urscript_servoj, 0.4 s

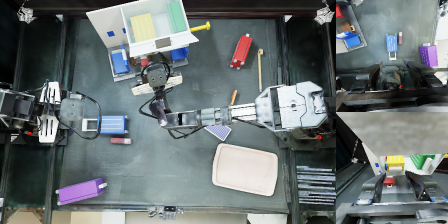R joints 3 33 -6 -88 76 118, 176 69 180, 95 26 -15, 26 -96 -2, 57. L joints -10 -42 40 4 75 -12, -17 278 205, 1 -30 -95, -100 -1 0, 62. Camera -112 0 867, 17 1 -99, 1 -100 -1
servoj([0.0512, 0.5768, -0.1021, -1.5272, 1.3205, 2.0630]) # right
rq_move(24) # right
servoj([-0.1743, -0.7398, 0.7057, 0.0644, 1.3125, -0.2032]) # left
rq_move(2) # left

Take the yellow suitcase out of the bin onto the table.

servoj([0.0118, 0.6020, -0.1146, -1.5408, 1.2889, 2.0606]) # right
rq_move(22) # right
